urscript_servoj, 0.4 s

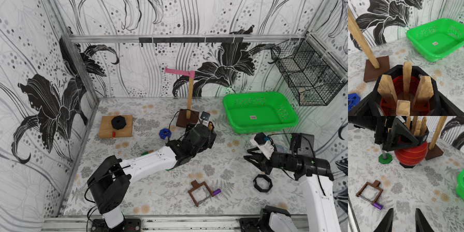R joints -14 50 53 -62 -49 -51, 210 -226 240, 50 65 -57, 79 -62 -1, 32. L joints -55 98 72 -4 -23 -13, 344 -64 223, 80 -42 -44, -47 -88 -3, 78. Camera -143 68 919, 63 0 -78, -1 -100 0
servoj([-0.2366, 0.8773, 0.9303, -1.0878, -0.8473, -0.8854]) # right
rq_move(165) # right
servoj([-0.9613, 1.7059, 1.2548, -0.0638, -0.4080, -0.2284]) # left
rq_move(38) # left

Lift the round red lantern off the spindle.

servoj([-0.9990, 1.8381, 1.2203, 0.1670, -0.5444, -0.2815]) # left
rq_move(52) # left
